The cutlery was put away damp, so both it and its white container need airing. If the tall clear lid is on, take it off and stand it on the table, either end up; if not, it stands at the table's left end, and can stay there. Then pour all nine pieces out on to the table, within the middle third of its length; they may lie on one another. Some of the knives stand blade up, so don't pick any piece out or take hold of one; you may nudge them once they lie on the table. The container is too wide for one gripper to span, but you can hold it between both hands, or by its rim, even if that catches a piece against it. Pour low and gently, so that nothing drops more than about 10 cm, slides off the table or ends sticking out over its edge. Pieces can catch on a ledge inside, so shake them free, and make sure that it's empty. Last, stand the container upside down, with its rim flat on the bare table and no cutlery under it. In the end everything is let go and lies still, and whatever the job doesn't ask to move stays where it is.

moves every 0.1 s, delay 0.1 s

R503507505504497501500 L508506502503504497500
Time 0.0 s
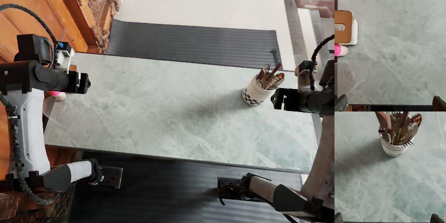C568 R599646318507589546599497490093 L422646334505590544599500489094

R505515511508494502500 L516512504506509495500
R511525514513490504500 L536524507511517489500
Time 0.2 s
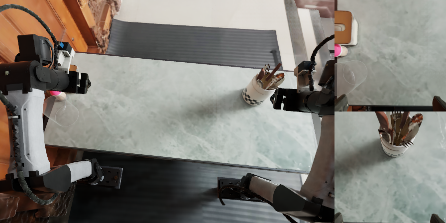C568 R599648319506589545600497491093 L422647335506590544599499488094

R516526516520487505500 L554529511517525485500
R519524516524484504500 L569531515521529482500
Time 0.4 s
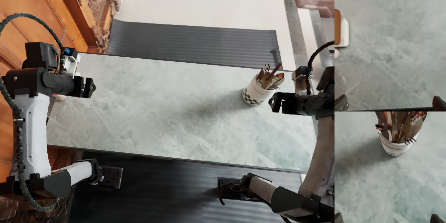C568 R602655319503588547600501493093 L427654334513589545598495482094

R518521517526482503500 L574528521524530481500
R517518518526481502500 L575525524526529480500
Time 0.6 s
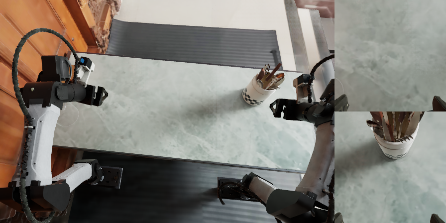C568 R606663319497585553600506496093 L437663334527584546594488468094

R516517518526481501500 L575522526527528480500
R515518517526481501500 L575520525527527479500
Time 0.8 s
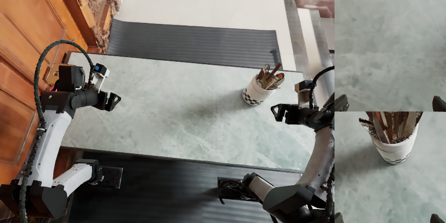C568 R610669320492579560600509502093 L448671335540578547587483454094

R515521517525481501500 L576517525527526479500
R514525517525481502500 L576516525526526478500
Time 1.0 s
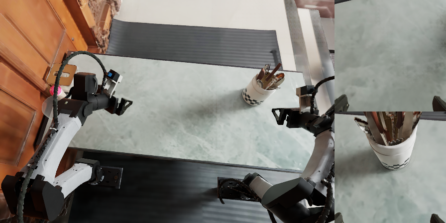C568 R612672321489575565599509507093 L457677336550572547580481444094

R513526518525481502500 L576517524526526477500
R510527521527481502500 L576514523527527476500
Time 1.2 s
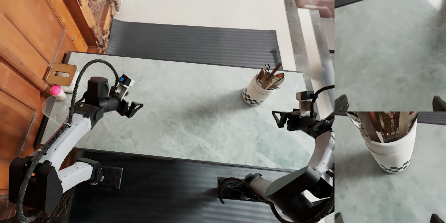C568 R616679322482569570598511514093 L468685338562564545571479432094

R509528523528481502500 L576511521528527475500
R504532530531479503500 L577507519530529474500
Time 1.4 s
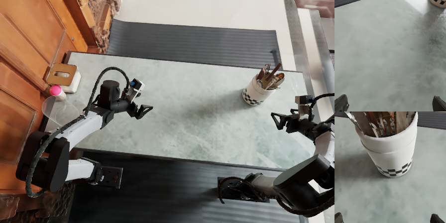C568 R618688325473560576596513524093 L482696341575554539557478421094

R501534535534478504500 L576505517531529473500
R496531539534479504500 L565496514529527474500
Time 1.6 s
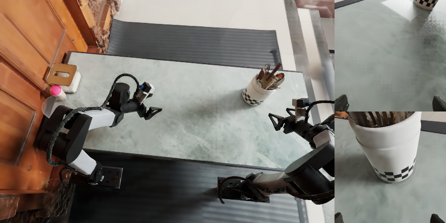C568 R620696329465550579593513533093 L493704343584544532544479413094

R492524540534480504500 L556484514529524475500
R490510535530483502500 L539474510525519479500
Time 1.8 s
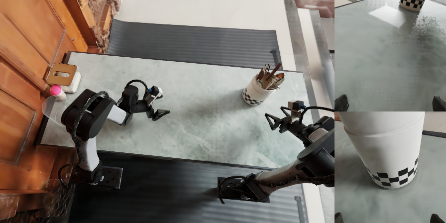C568 R620705334457539581590513542093 L503710345591533524531483407094

R490500530526486501500 L528476504520515484500
R497489520520491500500 L516482497512511490500
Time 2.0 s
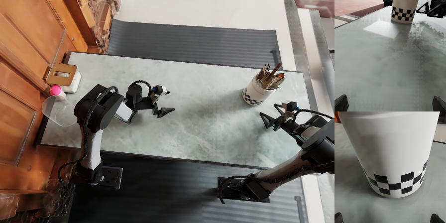C568 R617711339450529582586509550093 L509708348596521520522491403094

R501484513514494500500 L509488495507508494500
R501485507509496501500 L505492495504505496500
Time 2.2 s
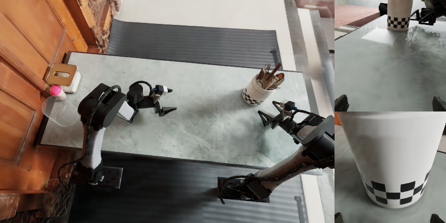C568 R617711341448524582585505553093 L510706348597516518519495402094

R500489504506497503500 L504496495502504497500
R498493501503497504500 L503498496501504498500
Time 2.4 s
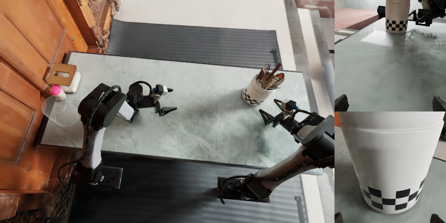C568 R618709343447520583584500554093 L511704348598514517517498401094

R497495500502497504500 L503500496500503499500
R496497499501497505500 L503500496500503499500
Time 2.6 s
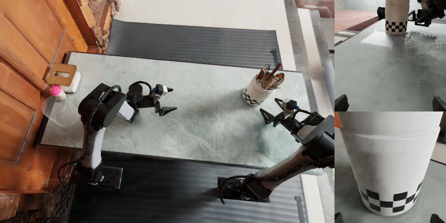C568 R618708343448520583584499554093 L511704347598513516517498401094

R496497499501497505500 L503500497500503499500
R497497499501497504500 L503500497500503499500
R497497499501497504500 L503500497500503499500
R497497499501497504500 L503500497500503499500
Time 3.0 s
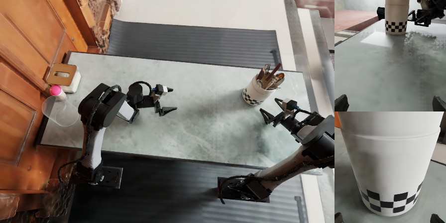C568 R618708343447519583584499554093 L511704347598513516516498401094

R497497500501498504500 L503500497500503499500
R497497500501498504500 L502500497
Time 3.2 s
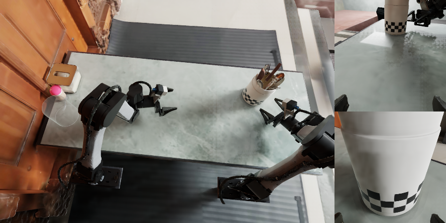C568 R618708343447519583584499554093 L511704347598513515516498401094

R497497499501498504500 L502500497
R496498499501497504500
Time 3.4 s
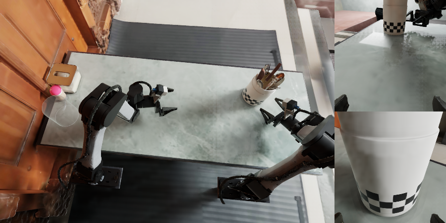C568 R618708343447519583584498554093 L511704347598513514515498401094

R496498498500497505500
R496498498500497504500
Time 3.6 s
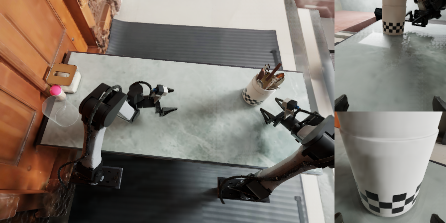C568 R618708343447519583584498554093 L512704347598513514514498401094

R496498499500497504500
R496497499501497504500
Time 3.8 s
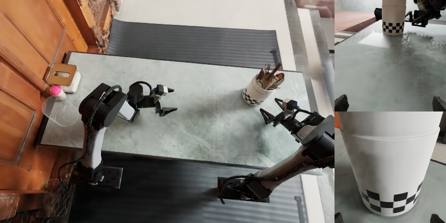C568 R618708343447519583584500554093 L512704347598513514514498401094

R497497500501498504500
R497497500501498504500
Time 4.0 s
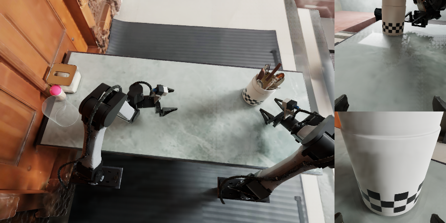C568 R618708343447519583584500554093 L512704347598512514514498401094

R497497499501498504500
R496498499501497504500
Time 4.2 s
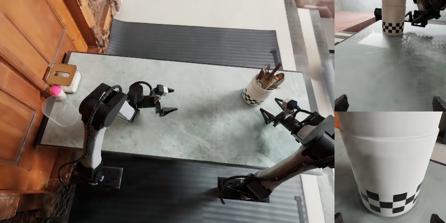C568 R618708343447519583584499554093 L512704346598512514514498401094

R496498498501497504500
R496498498501497504500
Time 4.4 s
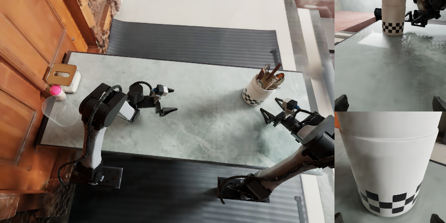C568 R618708343447519583584499554093 L512704346598512514514498401094

R496499503500496504500
R496499509500495504500
R492500515501494504500
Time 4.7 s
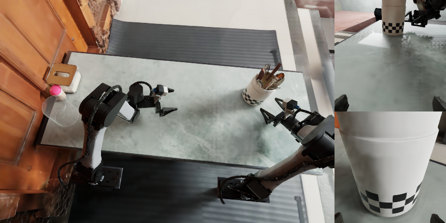C568 R618708344447519583584499554093 L512704347598512514514498401094

R486502518501493504500
R485502516500493504500
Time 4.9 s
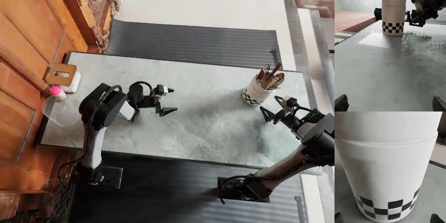C568 R618708346446519582583498555093 L512704347598512514514498401094

R488500516500494504500
R490497513500495503500
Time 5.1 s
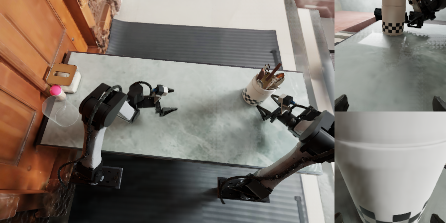C568 R615709348443519580581500558093 L512704347598512514514498401094

R488498510500495504500
R482500507499494504500
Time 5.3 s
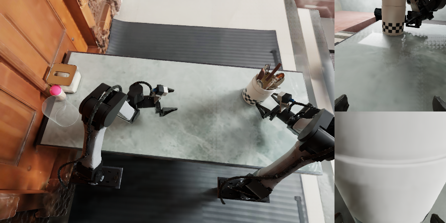C568 R613708351441518578580499560093 L512704347598512514514498401094

R477500506499493505500
R467500505499490505500
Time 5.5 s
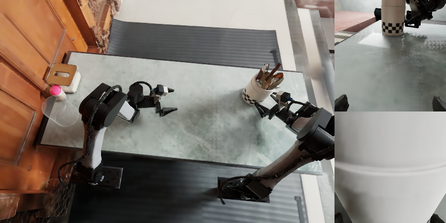C568 R612708352439518578579499562093 L512704347598512514514498401094

R460501504499489505500
R453502501498487505500
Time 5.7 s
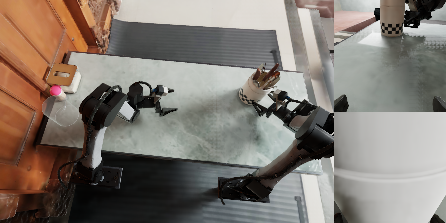C568 R608708353437518575576499565093 L512704347598512514514498401094

R449502499498487505500
R448501496498487505500
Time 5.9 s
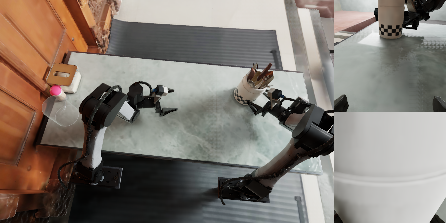C568 R601708354433518572573498569093 L512704347598512514514498401094

R448500495498488505500
R449498494498488505500
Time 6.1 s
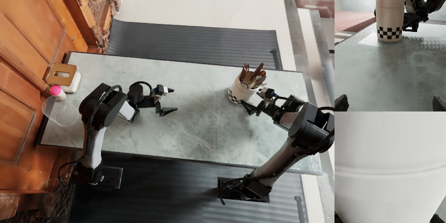C568 R593709354428517567568499573093 L512704347598512514514498401094

R450496494498489504500
R451495494499489503500
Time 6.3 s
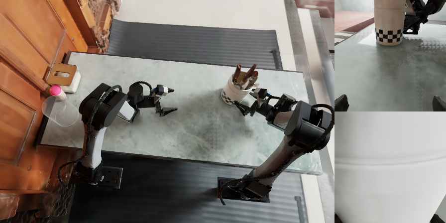C568 R585710354424517563564501577093 L512704347598512514514498401094

R452494494499489503500
R453492494500490502500
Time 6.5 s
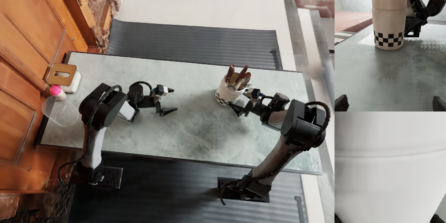C568 R578710353421517559560502580093 L512704347598512514514498401094

R453492493500490502500
R453492492500491501500
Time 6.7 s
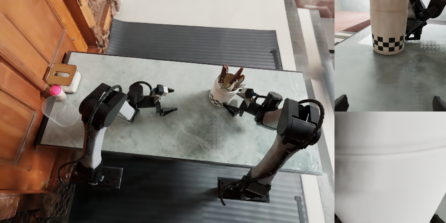C568 R570710352418517554555502583093 L512704347598512514514498401094

R454491492500491501500
R455491491501491501500
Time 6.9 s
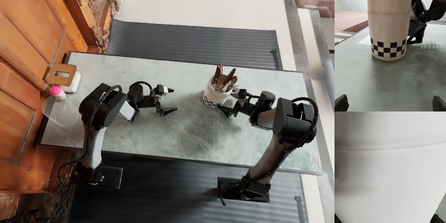C568 R563711351415517550551503586093 L512704347598512514514498401094

R455490491501492501500
R455490489501492501500
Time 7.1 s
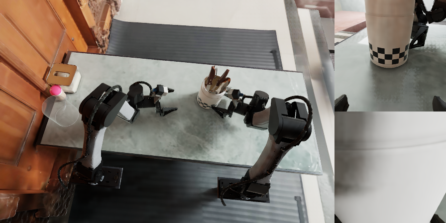C568 R556711349413518546547503588094 L512704347598512514514498401094

R455491489501492501500
R469491492501495502500
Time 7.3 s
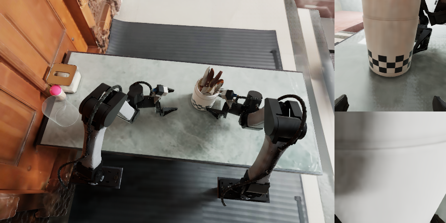C568 R548711347411518542544502590094 L512704347598512514514498401094

R475491494501496502500
R478492494500497502500
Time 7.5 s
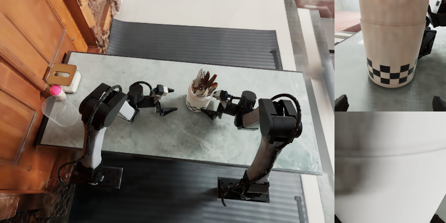C568 R543710346410517540541502591094 L512704347598512514514498401094

R482493496501497501500
R482494495501496501500
